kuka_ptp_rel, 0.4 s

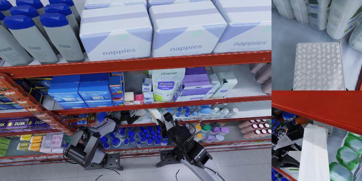R joints 36 10 28 -36 7 2, 174 -119 226, 83 47 -31, 49 -87 0, 22. L joints -29 85 32 8 26 23, 271 0 63, 33 -68 -65, -90 -45 0, 46. Camera -84 11 980, 51 -1 -86, -6 -100 -2

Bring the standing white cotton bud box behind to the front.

R: GRIP(17.4)
L: PTP_REL {A1 -0.30, A2 0.74, A3 0.66, A4 -0.16, A5 -0.56, A6 0.18}
L: GRIP(42.1)
